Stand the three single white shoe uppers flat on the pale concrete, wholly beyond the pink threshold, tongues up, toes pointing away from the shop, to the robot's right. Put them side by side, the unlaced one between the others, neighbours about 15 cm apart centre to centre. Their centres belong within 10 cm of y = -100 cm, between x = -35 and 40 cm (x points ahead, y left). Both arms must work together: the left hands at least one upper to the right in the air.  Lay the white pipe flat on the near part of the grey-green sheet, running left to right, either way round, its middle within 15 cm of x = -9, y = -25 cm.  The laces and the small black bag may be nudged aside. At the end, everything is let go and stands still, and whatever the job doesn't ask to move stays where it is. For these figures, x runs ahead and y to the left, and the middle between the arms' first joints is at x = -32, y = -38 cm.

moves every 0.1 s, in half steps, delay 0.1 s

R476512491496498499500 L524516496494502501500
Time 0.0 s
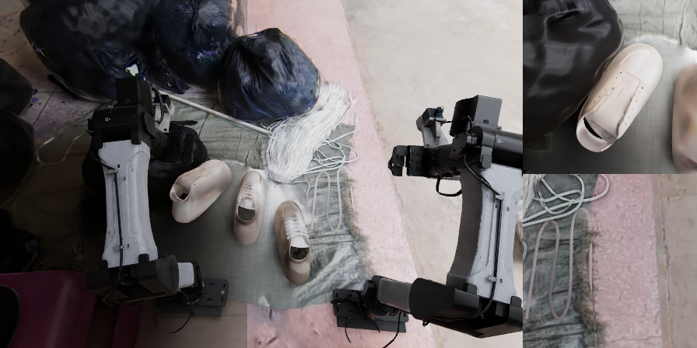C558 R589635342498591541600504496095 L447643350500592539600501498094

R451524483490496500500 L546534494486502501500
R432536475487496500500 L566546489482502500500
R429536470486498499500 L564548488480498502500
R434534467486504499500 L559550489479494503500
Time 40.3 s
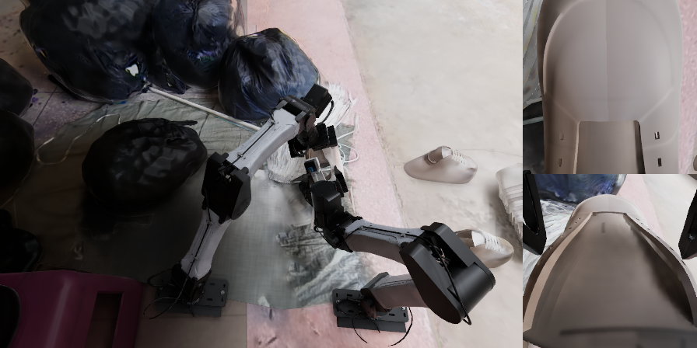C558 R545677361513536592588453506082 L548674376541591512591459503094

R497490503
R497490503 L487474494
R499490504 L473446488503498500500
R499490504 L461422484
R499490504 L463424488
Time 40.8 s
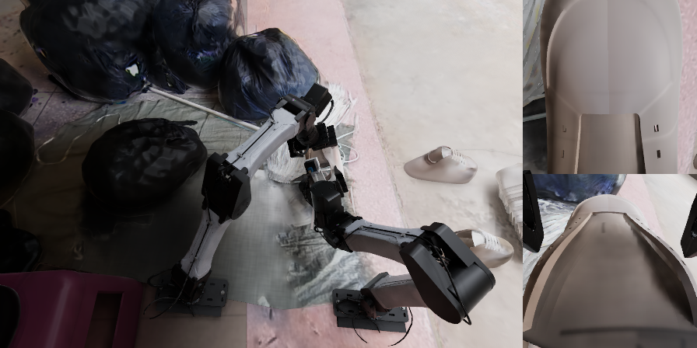C558 R545677361513536592588453506082 L547673375540591511591459504094

R527486502504514501490 L453412495513506500500
R560482500503528500490 L445408501520514504500
R588482497501542498490 L446436515526528509495
R604480493501550498490 L452462527531536513495
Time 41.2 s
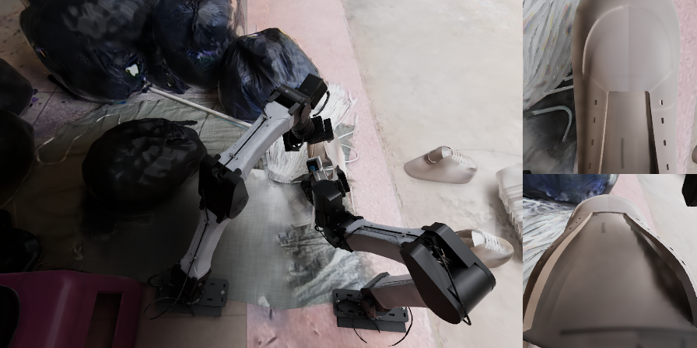C558 R550676362521535591588453498082 L542664376540591514592460498092

R607484487500552497490 L456492534530544517493
R606486484500552497490 L464506538530548520495
R605486483499554494490 L467514540532550521494
R605486480499554494490 L470524546532550521500
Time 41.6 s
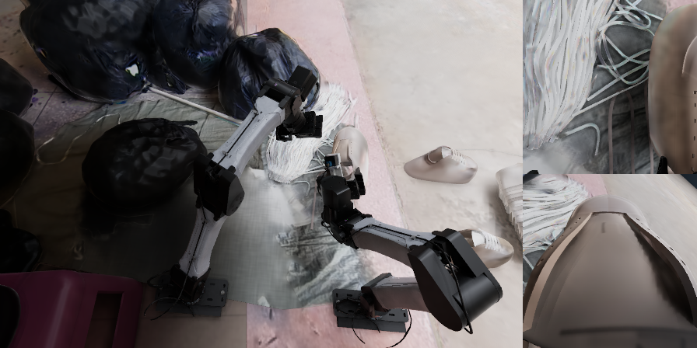C558 R565675361542534584584451477082 L535664381536591519592469475084

R605488480501554496490 L472534550531550523494
R606490478499556494490 L471544551528550523495
R605492480501556496490 L470548553527550524494
R603492481500554497490 L468550551527550524500
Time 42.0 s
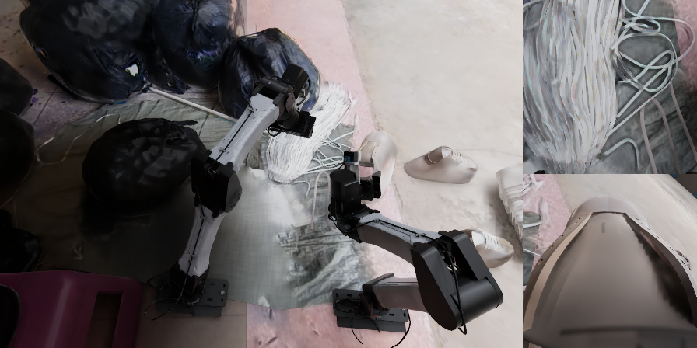C558 R580673360563533571575451456082 L530668388533591524585482451077

R602494480500552497490 L468548549527550524494
R602492477501552496490 L468546549525550526500
R597488476503550497490 L468544549525550526494
R596486475504550498490 L468544549525550526500
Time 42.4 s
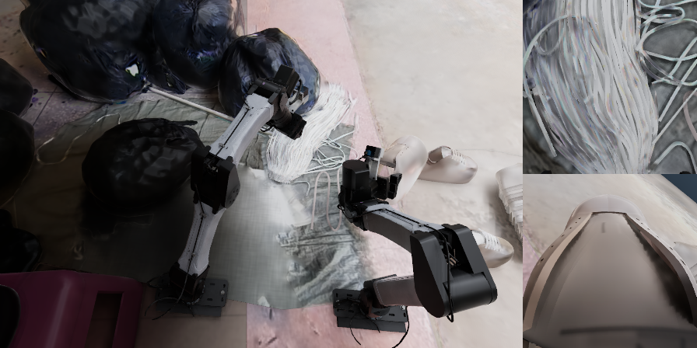C558 R594672360576532556564452440082 L525673394529592528575496434070

R595484472508548499490 L465538549527550524494
R594484471508548499490 L463534548527550524500
R594490468509548502490 L463540545525550526494
R592492470510548503490 L462548544524550528500
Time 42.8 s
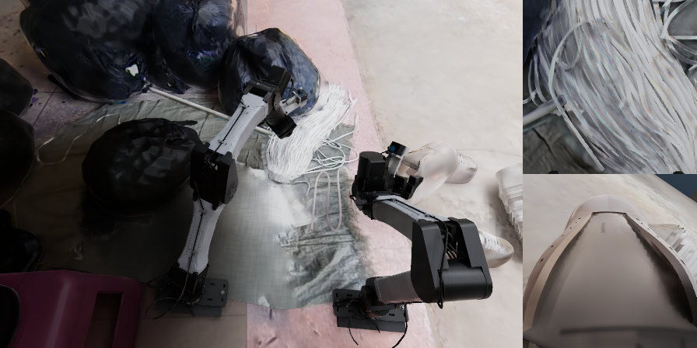C558 R611670358588530536547457423082 L518678402525591534556515418062

R592498470512546505490 L461554541521552528494
R591506468513546506490 L461552541520552529500
R587518470514544509490 L459550541520550529494
R584526476517542511490 L458548538520550529500
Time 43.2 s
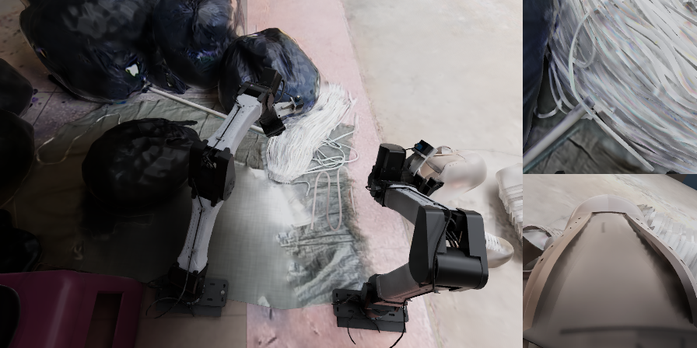C558 R627670356593532519530467410082 L511685408522590537533529410055

R578538481517538514490 L458544538521550528494
R572550484517534517490 L457546537520550529500
R563564490518530520490 L455550536517550530494
R558572493519526524490 L454554534516550531500
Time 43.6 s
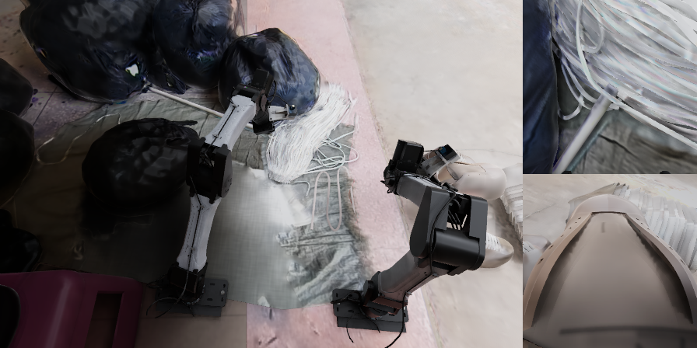C558 R641675354593537505514479403082 L504689414519589542508541409048

R548578495518524525490 L455556530514550530494
R541576495517522524490 L457550527513548529500
R525562495512516520490 L466542519511538522500
R516556493509514518490 L472538516509534520500
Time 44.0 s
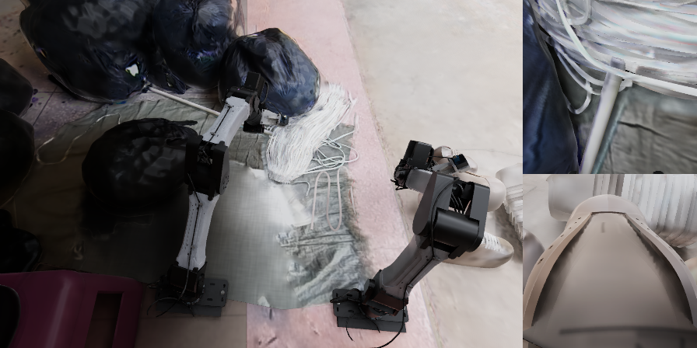C558 R649685355588547500505491400082 L497695419516588544483547413042

R512548492506512515490 L474536512506530518500
R514544493504512514490 L476532514506528515500
R510540490500510513490 L475532511504524514500
R507530488497508510490 L480530509501518511500
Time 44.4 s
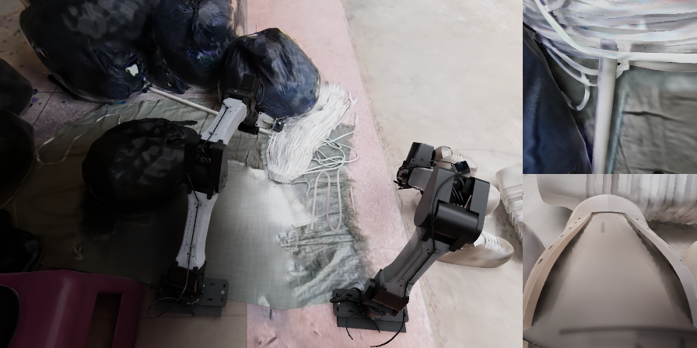C558 R652691355585552499501498400082 L494697422516587546468549419042

R505526488496508507490 L487524503499512507500
R505524488496508507490 L493524499499508504500
R505526488496508507490 L496518499
R504524485494506508490 L497516497
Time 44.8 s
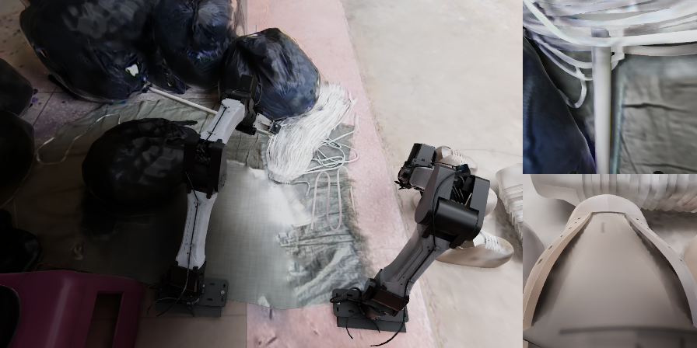C558 R653694356584554499498501400082 L493698423515587547463549421042

R504524485492506506490 L495514496
R504522485492506506490 L495512496
R501518486492506506490 L495510496
R500514484491506505490 L497506497
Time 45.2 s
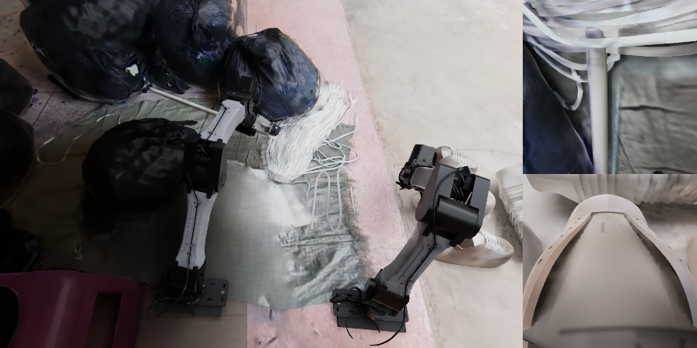C558 R653695356583556499497502400082 L492699422515587546462548421042

R499512486491504505514
R500510484490504502514
R500512484489504504512
R500512484489504504500
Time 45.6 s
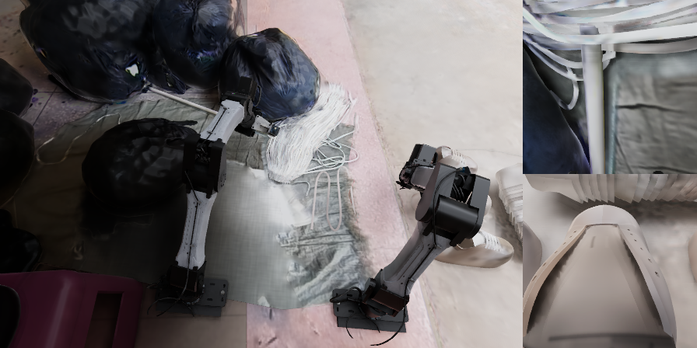C558 R653695356583556499497503400094 L492700422515588546462548421042

R500512484489504504500
R497512485490502502500
R497508487492502501500
R499502492
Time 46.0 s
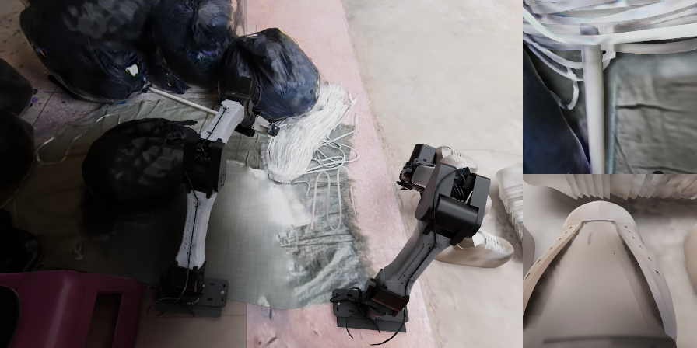C558 R654697355582558496496500400094 L492700422515588546462548421042

R498502493
R498502493
R498502493
R499502494
R498502496
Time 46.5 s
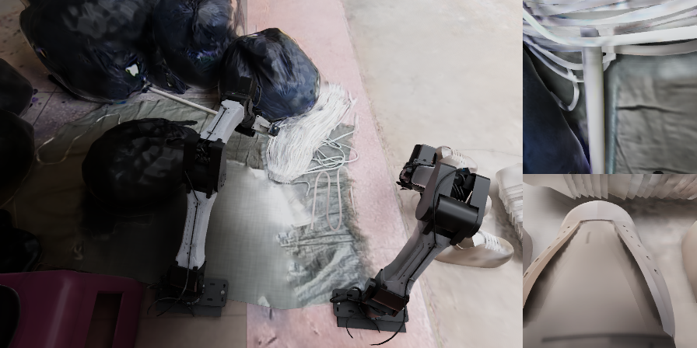C558 R654697354582557496495499400094 L492700422515588546462548421042

R498502496
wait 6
R498504499
hold
R480490502 L515518513
R462476505 L531536528501502498500
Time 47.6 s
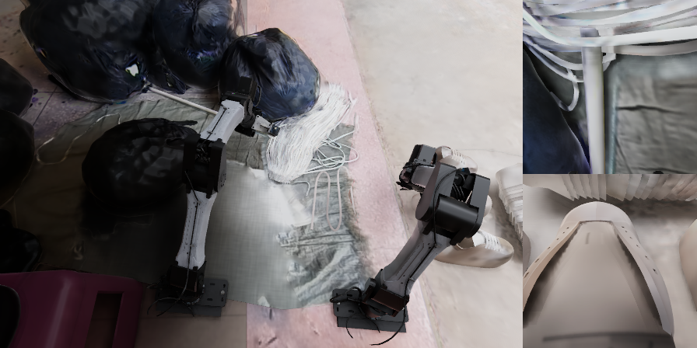C558 R654696354582557495495499400094 L492700422515588546462548421042

R449464505 L536552538
R443448510 L532560537
R446426515511502499500 L528546526
R451406519518502500500 L525526526505502497500
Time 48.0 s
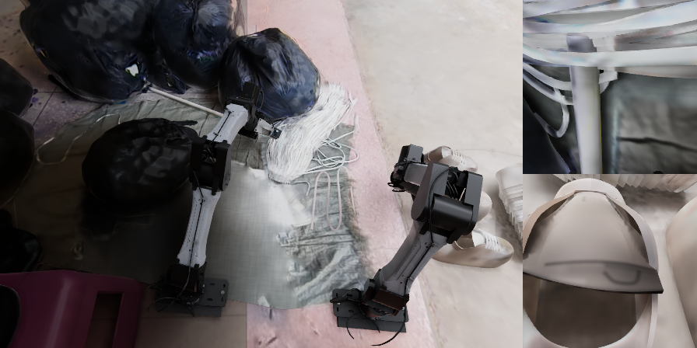C558 R644697353581558491496489401094 L495712427515589544462546420042

R478390518520502511500 L521506525508500496500
R501384508518502525500 L518508522507500498500
R509408508517500527500 L514508514
R516418503516500534500 L515510510
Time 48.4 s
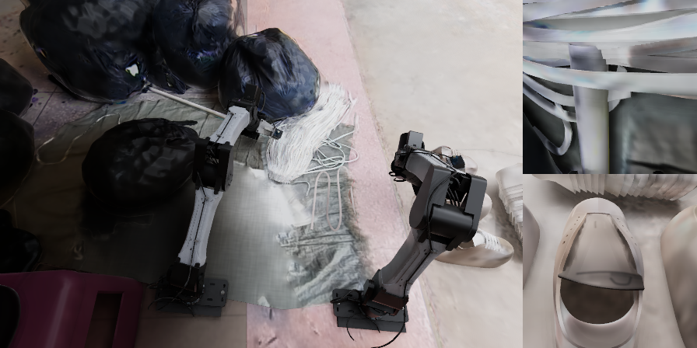C558 R643681355578563493495494400094 L496713430516587547462549422042

R512432502511496537500 L513514506
R509434508511492537500 L513514506
R509436508512492536500 L512516505
R502448507510490532500 L510518500
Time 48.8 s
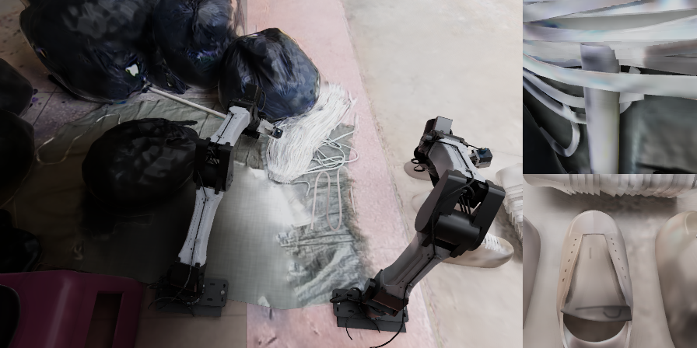C558 R648673354567573492494495400094 L496713431517586547462550422042

R500452510510492529500 L511520499
R497458513511492525500 L510520498
R497466513511492522500 L510522498
R495480512509492518500 L510522498
